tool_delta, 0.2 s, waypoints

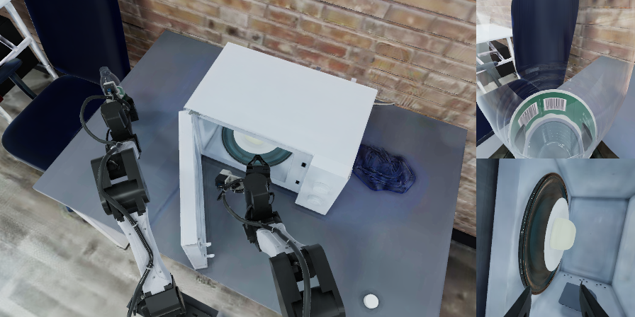R 56 856 462, 4 34 94, 0 -94 34, 45. L -395 864 709, -31 21 93, 95 1 32, 55. Camera 971, 0 87 49, 100 0 0

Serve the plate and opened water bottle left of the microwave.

R500501500500499500501 L495495505502502499460
